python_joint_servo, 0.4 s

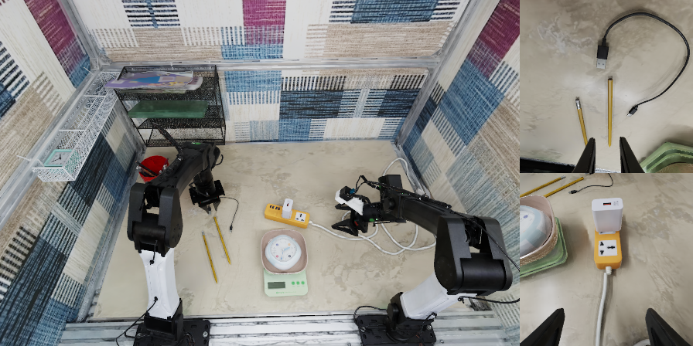R joints -3 90 48 -28 -51 -63, 311 -194 97, 25 76 -60, 94 -35 -4, 75. L joints -12 117 97 -77 3 -32, 355 220 98, -13 -4 -99, 34 -94 -1, 22. Camera -140 62 875, 64 -1 -77, -3 -100 -1
right.servo_j([-0.054, 1.577, 0.834, -0.486, -0.882, -1.096])
right.gripper.move(0.075)
left.servo_j([-0.213, 2.033, 1.700, -1.337, 0.061, -0.559])
left.gripper.move(0.022)

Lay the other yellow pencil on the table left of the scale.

finish()
